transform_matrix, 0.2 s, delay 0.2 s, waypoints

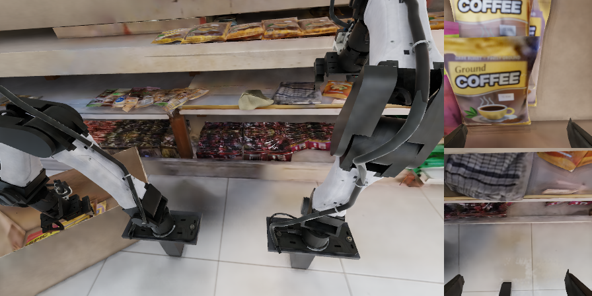R 278 -262 486, 48 -2 -88, -3 -100 1, 92. L 22 545 140, 17 7 -98, 60 -80 5, 91. Camera -264 -36 736, 74 14 -66, 12 -99 -7
right matrix: 0.878 -0.030 0.477 0.278 -0.023 -1.000 -0.019 -0.262 0.477 0.006 -0.879 0.486; gripper: 0.092
left matrix: 0.783 0.599 0.167 0.022 0.596 -0.800 0.070 0.545 0.176 0.045 -0.983 0.140; gripper: 0.091

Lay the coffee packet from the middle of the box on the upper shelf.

right matrix: 0.878 -0.029 0.477 0.278 -0.023 -1.000 -0.019 -0.262 0.478 0.006 -0.878 0.486
left matrix: 0.783 0.597 0.174 0.013 0.587 -0.802 0.113 0.563 0.207 0.014 -0.978 0.128
